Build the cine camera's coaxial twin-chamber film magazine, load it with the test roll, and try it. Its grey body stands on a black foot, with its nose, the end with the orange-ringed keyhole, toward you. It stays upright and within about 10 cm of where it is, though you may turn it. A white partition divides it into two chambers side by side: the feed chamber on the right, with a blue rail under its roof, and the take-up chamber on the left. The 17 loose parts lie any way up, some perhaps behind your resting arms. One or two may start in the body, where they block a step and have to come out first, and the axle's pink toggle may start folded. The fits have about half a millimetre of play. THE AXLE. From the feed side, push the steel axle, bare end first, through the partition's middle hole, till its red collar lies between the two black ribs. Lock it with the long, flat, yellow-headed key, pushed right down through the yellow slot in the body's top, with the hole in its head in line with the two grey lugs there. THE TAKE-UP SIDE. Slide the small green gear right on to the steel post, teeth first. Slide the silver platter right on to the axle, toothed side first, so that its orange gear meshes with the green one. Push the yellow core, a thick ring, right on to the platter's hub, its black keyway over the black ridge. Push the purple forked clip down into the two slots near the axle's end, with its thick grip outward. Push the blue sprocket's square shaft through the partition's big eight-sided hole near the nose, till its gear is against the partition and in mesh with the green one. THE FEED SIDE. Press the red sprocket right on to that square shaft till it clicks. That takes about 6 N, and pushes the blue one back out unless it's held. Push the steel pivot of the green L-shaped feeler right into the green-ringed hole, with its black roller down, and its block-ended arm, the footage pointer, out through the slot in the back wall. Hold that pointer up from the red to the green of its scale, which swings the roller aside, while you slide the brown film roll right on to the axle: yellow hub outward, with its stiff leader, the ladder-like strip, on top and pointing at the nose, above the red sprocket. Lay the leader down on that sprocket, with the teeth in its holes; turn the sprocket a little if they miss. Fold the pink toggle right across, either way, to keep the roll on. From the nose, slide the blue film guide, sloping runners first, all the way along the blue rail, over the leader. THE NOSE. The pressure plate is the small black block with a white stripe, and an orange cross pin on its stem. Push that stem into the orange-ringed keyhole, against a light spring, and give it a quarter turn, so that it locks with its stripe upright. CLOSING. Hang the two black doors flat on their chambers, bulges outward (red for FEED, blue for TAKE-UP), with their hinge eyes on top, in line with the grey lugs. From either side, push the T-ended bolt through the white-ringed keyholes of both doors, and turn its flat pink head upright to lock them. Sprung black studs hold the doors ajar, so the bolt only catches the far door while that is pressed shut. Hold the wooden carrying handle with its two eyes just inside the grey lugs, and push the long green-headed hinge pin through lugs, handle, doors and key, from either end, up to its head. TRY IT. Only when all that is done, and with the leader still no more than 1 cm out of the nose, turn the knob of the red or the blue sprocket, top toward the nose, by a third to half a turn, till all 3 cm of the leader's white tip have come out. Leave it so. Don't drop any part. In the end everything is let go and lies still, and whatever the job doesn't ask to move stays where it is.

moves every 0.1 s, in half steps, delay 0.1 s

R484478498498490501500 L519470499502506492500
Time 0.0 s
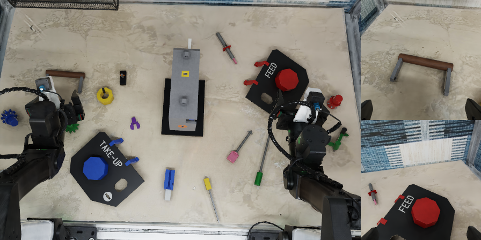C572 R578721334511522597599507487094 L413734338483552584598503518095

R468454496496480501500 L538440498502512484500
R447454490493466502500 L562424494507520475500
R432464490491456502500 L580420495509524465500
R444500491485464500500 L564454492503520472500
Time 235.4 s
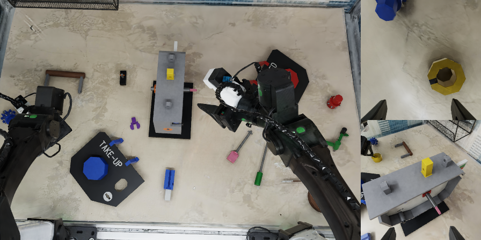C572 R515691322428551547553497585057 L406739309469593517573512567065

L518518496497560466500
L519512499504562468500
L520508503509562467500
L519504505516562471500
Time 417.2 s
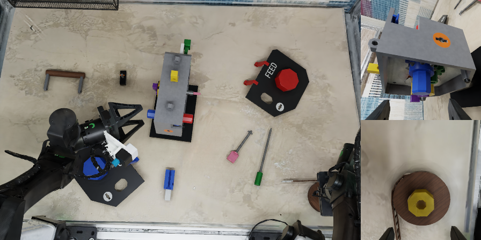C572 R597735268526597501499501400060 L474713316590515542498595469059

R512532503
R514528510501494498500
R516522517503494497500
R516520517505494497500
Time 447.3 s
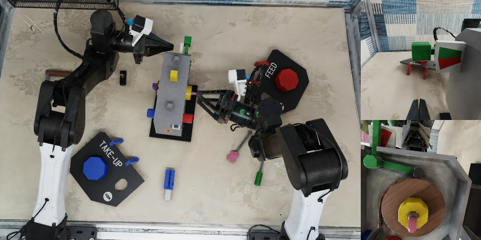C572 R512723333408501539507599513081 L494718367599500487487499401000

R503482497
R501492498
hold
hold
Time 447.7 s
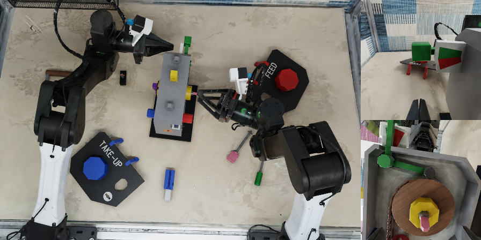C572 R512720332408500539506599515081 L494718367599500487487499401000

hold
R511502507492498500460
R519502513485498500460
R524502519482498499460
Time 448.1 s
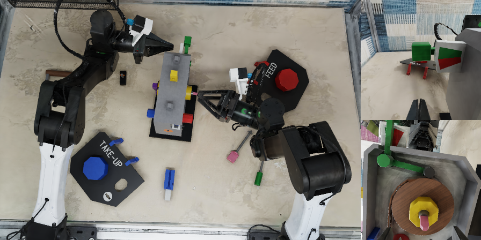C572 R513721332408501539506599512042 L494718367599500487487499401000

R516498517485498500463
R510494515487498501472
R509496513487498501492
R510494515487498501500
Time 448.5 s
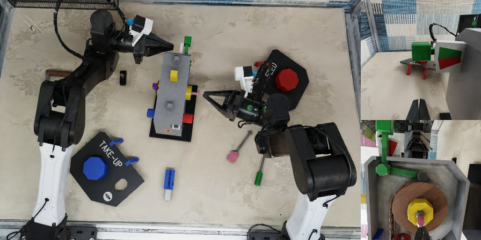C572 R516721334408503538506600505001 L494718367599500487487499401000

R514492518489498501500
R514492518489498501500
R510492515489498501500
R506494510492498500500
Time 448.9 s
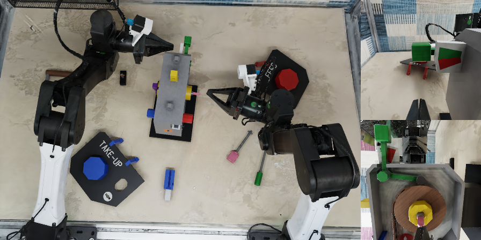C572 R519721336408505538505600500001 L494717367599500487487499401000

R500492508
R498492508
R498492508
R498492508
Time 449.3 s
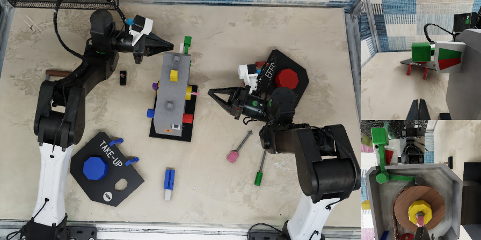C572 R519721336408506538505600497001 L494717367599500487487499401000

R498492508
R499496504
hold
hold
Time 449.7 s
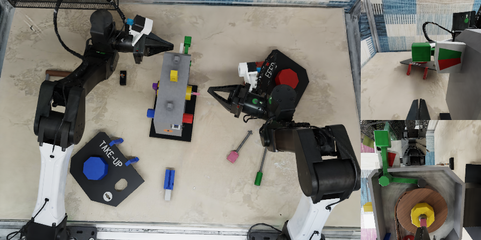C572 R519720337407506537505600498001 L494717367599500487487499401000

hold
R486500507
R472500511
R466500520
R459506520499500502500
R463516523
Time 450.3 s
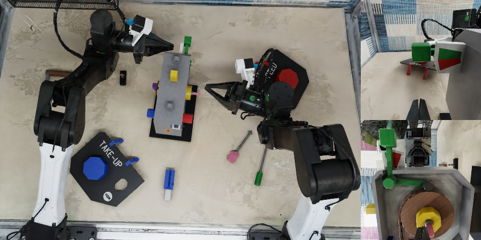C572 R515716338407504536505600502001 L494717367599500487487499401000

R466528526494504500500
R472532521492504500500
R477532517492504500500
R480530513492506500500
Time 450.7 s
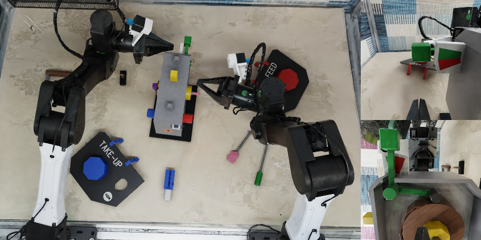C572 R511716341406503535504600503001 L494717367599500487487499401000

R482532512492506500500
R485532510490504497500
R489532510492504498500
R500530500492504498500
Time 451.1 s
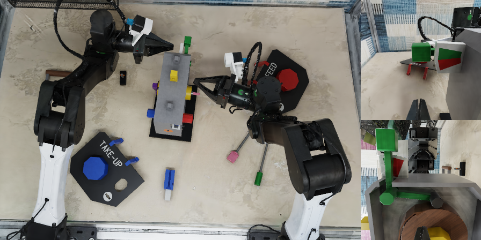C572 R509716342407503536504600502001 L494717367599500487487499401000

R506532491492504498500
R509532482492504498500
R511530474492504498500
R512522470
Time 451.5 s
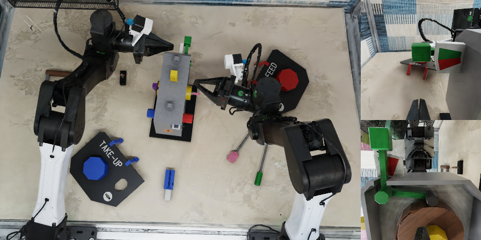C572 R510719340407505536505600498001 L494717367599500487487499401000

R512508472
R505498472
R497498472
R493500471
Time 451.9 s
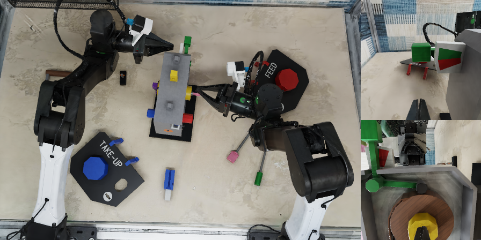C572 R512720337408506538505600497001 L494717367599500487487499401000

R491500471
R490502475
R484502475
R480502476
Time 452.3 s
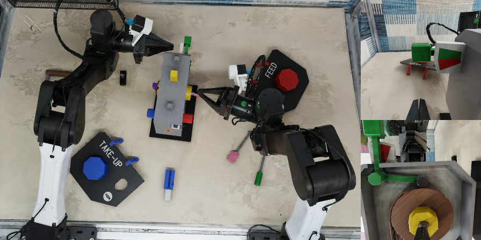C572 R512720335408506539505600497001 L494717367599500487487499401000

R476502473
R472502472
R478502475
R483502479
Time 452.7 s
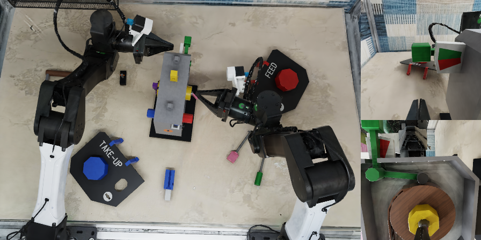C572 R510720334408506540506600498001 L494717367599500487487500401000

R485502479
R485502479
R483502479501494502500
R484502481501494502500
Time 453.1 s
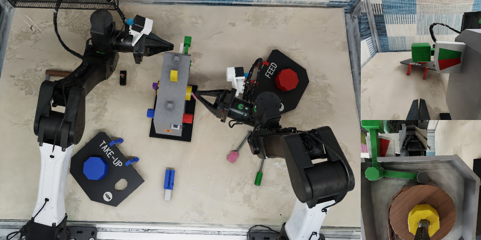C572 R509720333409506540505600499001 L494717367599500487487500401000

R491502487
R496504493
R501504498
R502506501
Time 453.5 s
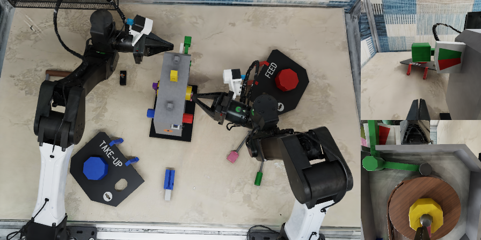C572 R508719331408504538504600500001 L494717367599500487487500401000

R502506501
R501506502
R501506502
R501506502
R501506502
R501506502
R501506502
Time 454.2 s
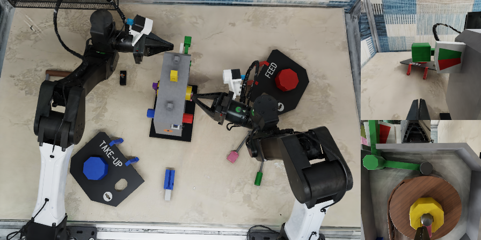C572 R508719331408504538504600500001 L494717367599500487487500401000

R501506502
R515504500
R527504499
R527504499
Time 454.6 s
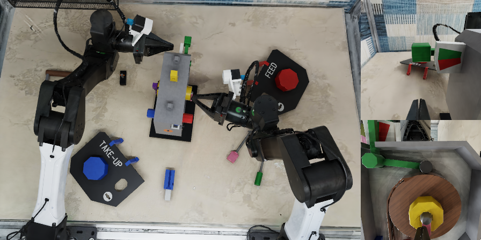C572 R508719330407504535504600500001 L494717367599500487487500401000

R533504499
R533500499499506498500
R533498499501506498500
R527492501501508498500
